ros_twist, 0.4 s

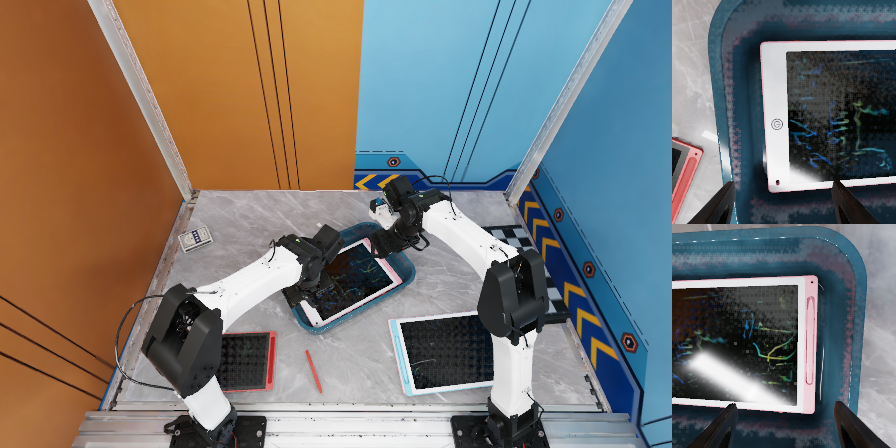R 414 -81 126, 21 24 -95, 50 -86 -11, 71. L 294 124 110, 26 6 -96, 48 -87 8, 70. Camera -126 54 875, 64 0 -77, 0 -100 0

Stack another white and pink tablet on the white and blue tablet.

right_twist: {linear: {x: -0.015, y: 0.011, z: -0.015}, angular: {x: 0.01, y: 0.01, z: -0.01}}
right_gripper: {position: 0.070}
left_twist: {linear: {x: 0.005, y: -0.027, z: -0.011}, angular: {x: 0.02, y: -0.05, z: 0.00}}
left_gripper: {position: 0.070}
